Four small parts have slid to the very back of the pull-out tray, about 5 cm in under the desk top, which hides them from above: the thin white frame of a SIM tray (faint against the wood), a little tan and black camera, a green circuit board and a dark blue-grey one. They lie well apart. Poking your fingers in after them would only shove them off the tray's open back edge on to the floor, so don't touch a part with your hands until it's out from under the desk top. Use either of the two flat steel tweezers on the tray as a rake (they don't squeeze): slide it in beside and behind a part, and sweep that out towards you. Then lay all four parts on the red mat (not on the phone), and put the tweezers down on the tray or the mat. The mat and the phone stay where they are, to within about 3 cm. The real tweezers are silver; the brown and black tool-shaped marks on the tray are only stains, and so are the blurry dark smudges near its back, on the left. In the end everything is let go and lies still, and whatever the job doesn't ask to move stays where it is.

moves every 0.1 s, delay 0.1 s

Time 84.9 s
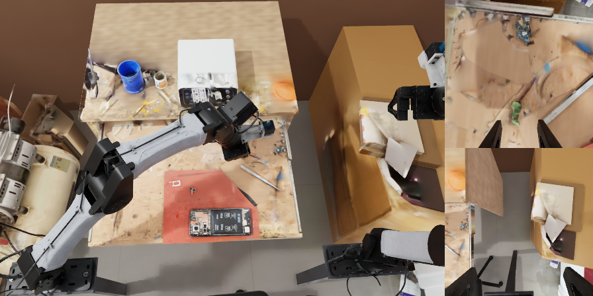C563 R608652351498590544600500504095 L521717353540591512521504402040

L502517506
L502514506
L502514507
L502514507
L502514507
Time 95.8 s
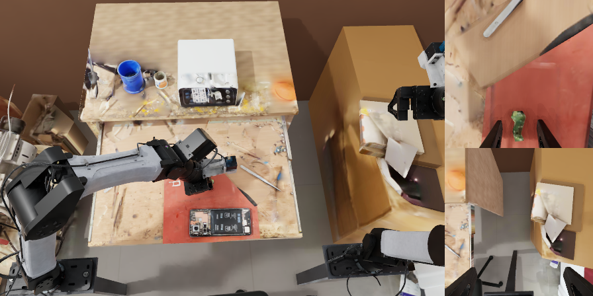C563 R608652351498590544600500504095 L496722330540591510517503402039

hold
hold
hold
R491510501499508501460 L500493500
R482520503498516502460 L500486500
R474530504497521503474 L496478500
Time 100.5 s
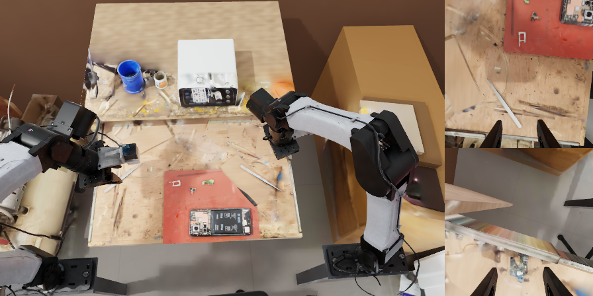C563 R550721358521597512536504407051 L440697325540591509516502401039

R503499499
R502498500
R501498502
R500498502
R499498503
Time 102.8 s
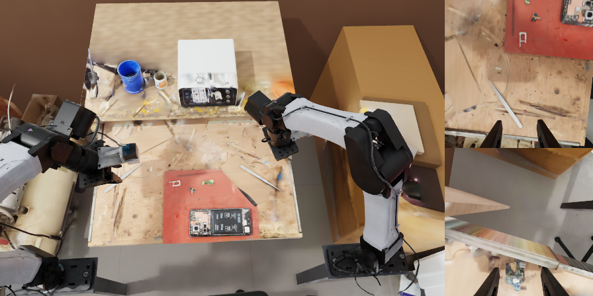C563 R551723357524596511536501407046 L440697325540591509517503401039

R497507501
R498507501
R498507500500500501493
R498507500500500501493
R498507501
R498507500
R498507500
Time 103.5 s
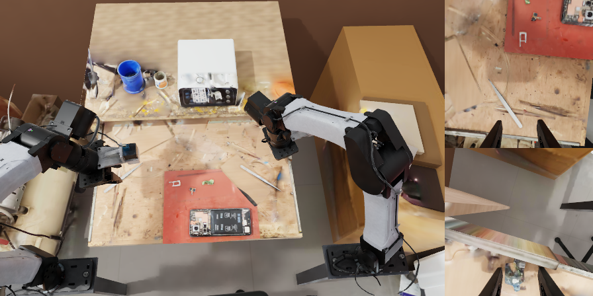C563 R551723357525596511536501407040 L440697325540591509517503401039

R498507500
R498507501500500502460
R498507501500501502460
R498507500500501502480
R497507499500500502480
R498507499500500502480
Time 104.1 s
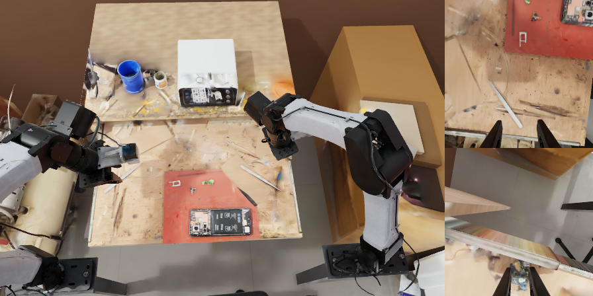C563 R551723358525596512537502407021 L440697325540591509517503401039

R495499499
R492491499
R488481499
R484471500
R488473499
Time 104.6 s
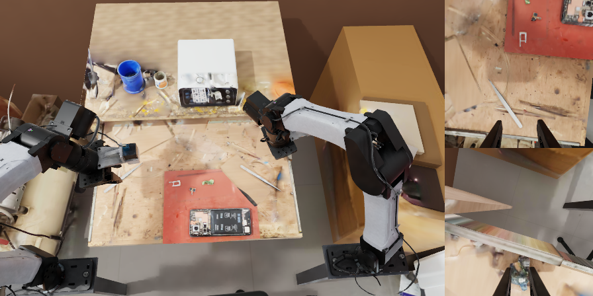C563 R547721359522596515536506407021 L440697325540591509517503401039

R496481495497500500490
R503490491495501498490
R503491491496500499490
R501492493496500499490
R500492494497500500490
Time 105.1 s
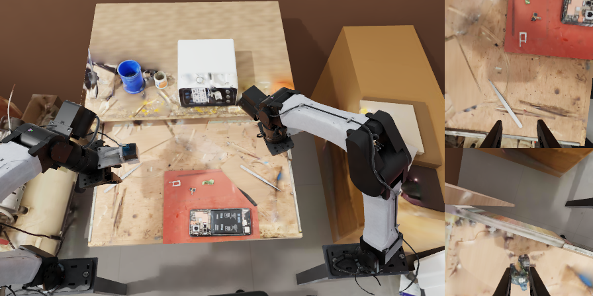C563 R546718359523596514536505407021 L440697325540591509517503401039

R500492496
R500495497
R500496498
R500497499
R499498500
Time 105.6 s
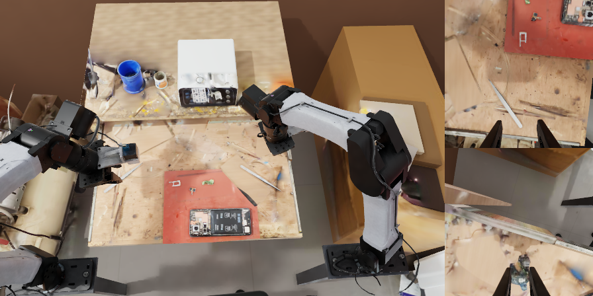C563 R547716358523597511536502407021 L440697325540591509517503401039

R499498501
R499498501
R499498501
R499498501
R499498501
R500498501
R500498501
R500498501
R489495492501494501490
R478492482501488501490
R479493483501489500490
R477497478500488500490
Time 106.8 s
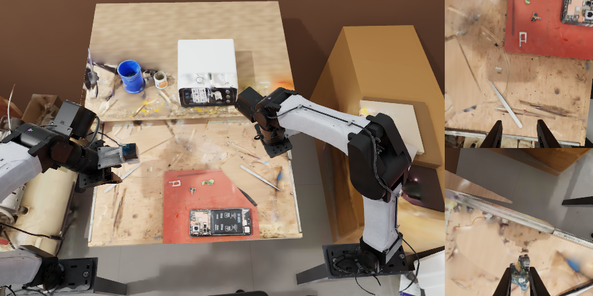C563 R540714354520597515543505410021 L440697325540591509517503401039

R479501476499488499490
R477502475499488498490
R474502471499486498490
R472503470500486499490
R474503472500487499490
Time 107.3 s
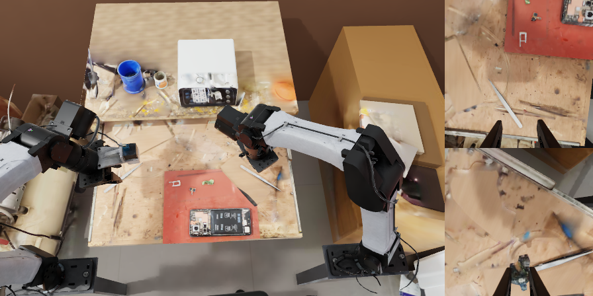C563 R529714343517597518557505418021 L440697325540591509517503401039

R473504473500487499490
R471506474500487499490
R471506476500488499490
R471511477500488498490
R475516479500488497490
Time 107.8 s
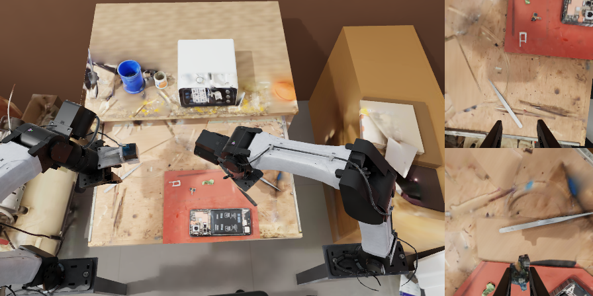C563 R517712331511597522570508429021 L440697325540591509517503401039

R480520481499489496490
R484518486500491496490
R486517492500494497490
R488518495500496498490
R491519497500498497490
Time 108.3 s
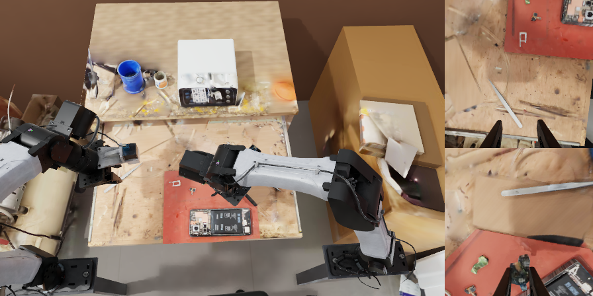C563 R510715324510597523577507437021 L440697325540591509517503401039

R493519497
R493517498
R496518499
R498519501
R499521502
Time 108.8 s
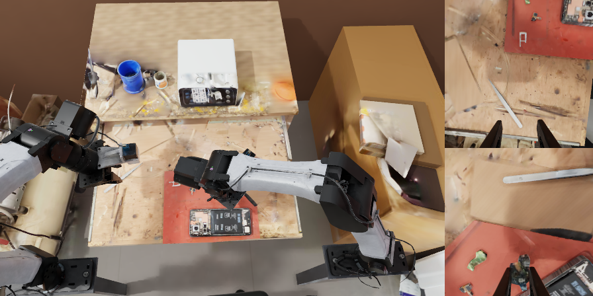C563 R508717323510597523578506438021 L440697325540591509517503401039

R500521502
R502520501500500497526
R504519501500500497526
R504518501500500496522
R505517500500500496500
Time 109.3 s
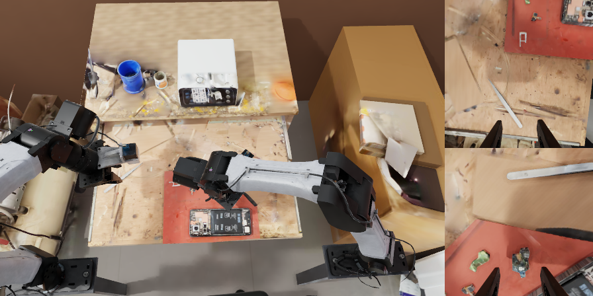C563 R507718323509597523578507438046 L440697325540591509517503401039

R504515501500500496500
R504514501500500497500
R504509501
R503504501
hold
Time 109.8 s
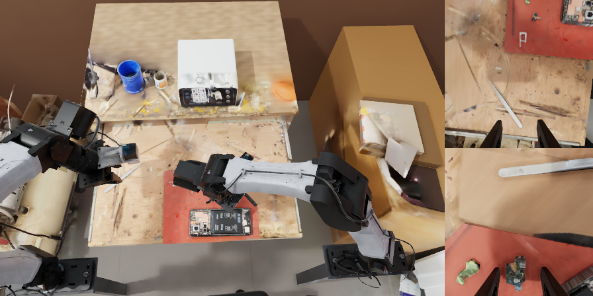C563 R508722323512597522578505438046 L440697325540591509517503401039

hold
hold
hold
hold
hold
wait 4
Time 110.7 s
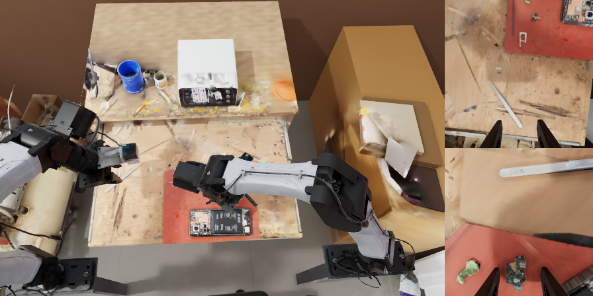C563 R508722323512597523578505438046 L440697325540591509517503401039

hold
R500493500
R500486500
R501471500
R501456500
R512439500
R524428501
R535424500
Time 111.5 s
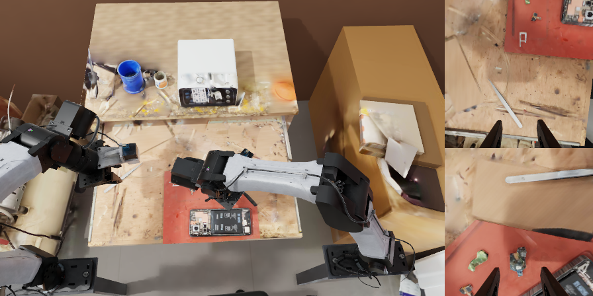C563 R509712323512596523578505438046 L440697325540591509517503401039

R538426502
R528448500
R517468499
R509482497
R505486498
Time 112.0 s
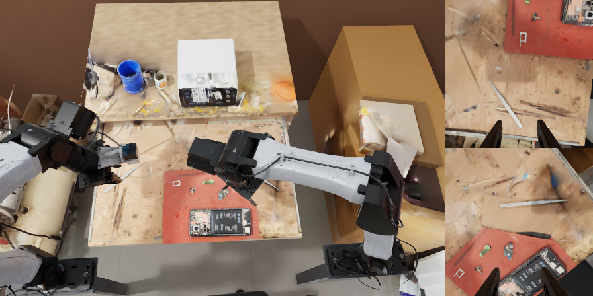C563 R518697324513596524578505437046 L440697325540591509517503401039

R503486499
R502486499
R501487499
R501489499
R501492499
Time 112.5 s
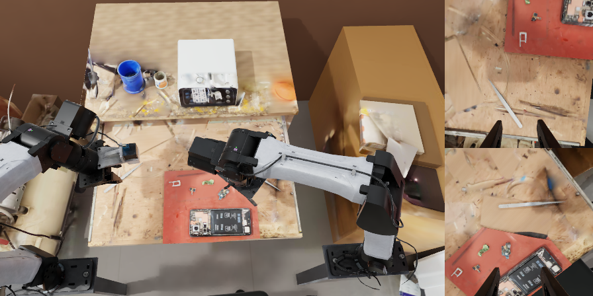C563 R519695324513596524578505438046 L440697325540591509517503401039

R500496499
hold
R498502499
R498502499
R498501500
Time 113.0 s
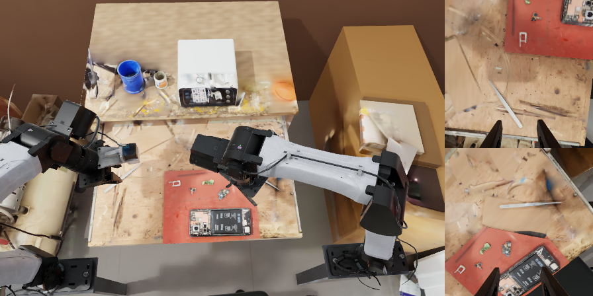C563 R519693324512596523578505438046 L440697325540591509517503401039

R499501500
hold
hold
hold
hold
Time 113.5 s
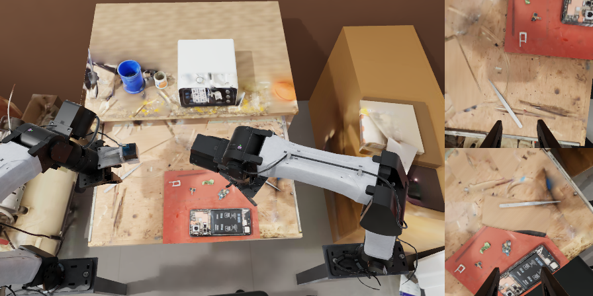C563 R519693323512597523578505438046 L440697325540591509517503401039

hold
hold
hold
hold
hold
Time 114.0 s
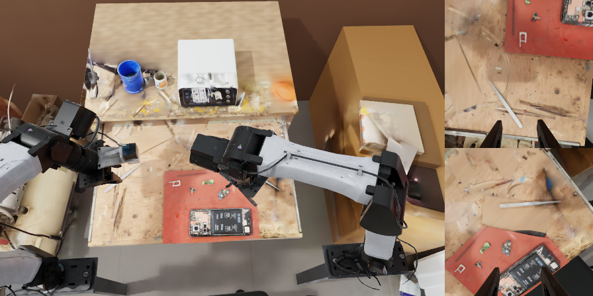C563 R519693323512597523578505438046 L440697325540591509517503401039

hold
hold
hold
hold
hold
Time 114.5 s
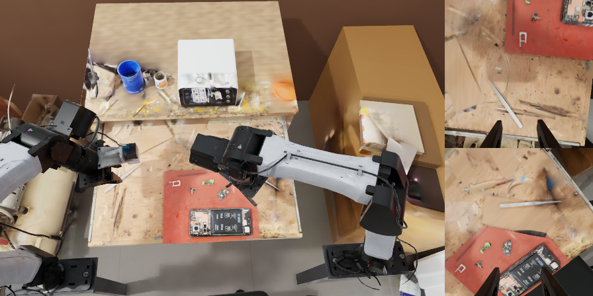C563 R519693323512597523578505438046 L440697325540591509517503401039

done
